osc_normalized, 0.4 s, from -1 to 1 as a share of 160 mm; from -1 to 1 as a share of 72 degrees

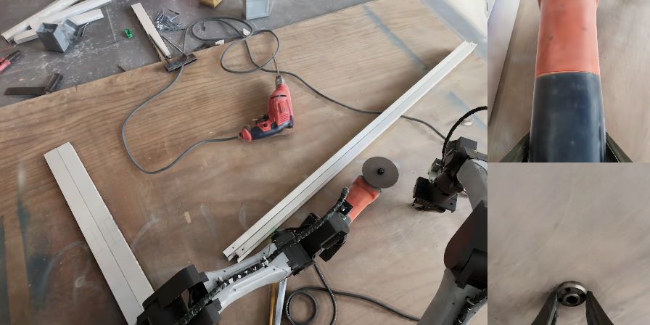R 398 -510 13, 0 0 -100, -45 -89 0, 28. L 330 -230 43, 46 -51 -73, -74 -67 0, 62. Camera 78 -15 865, 49 0 -87, -3 -100 -2

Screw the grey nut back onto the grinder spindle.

[0.001, 0.001, 0.038, 0.000, 0.000, 0.000, 0.56, 0.000, 0.000, 0.000, 0.000, 0.000, 0.000, -0.19]
